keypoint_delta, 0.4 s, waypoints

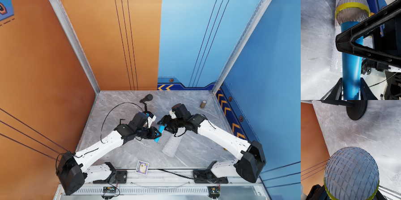R 72 704 381, -66 72 23, 67 70 -25, 60. L 43 704 324, 76 63 15, 64 -70 -32, 26. Camera 909, 0 76 65, 100 0 0

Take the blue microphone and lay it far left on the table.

R535468484501506498515507505 L467506493473534503505495487
